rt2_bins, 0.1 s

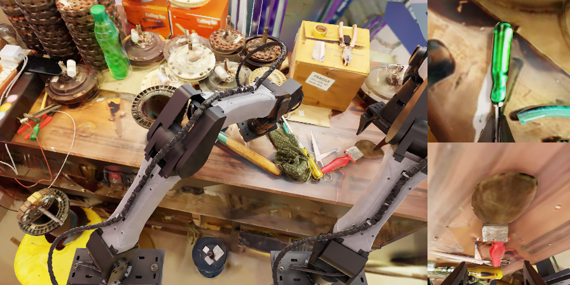R 321 -408 71, -13 21 -97, -85 -52 0, 57. L 380 -92 14, 36 14 -92, 44 -90 3, 7. Camera -102 11 686, 55 0 -84, 1 -100 1

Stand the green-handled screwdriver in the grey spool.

0 128 128 128 128 128 128 96 128 128 129 128 128 128 203
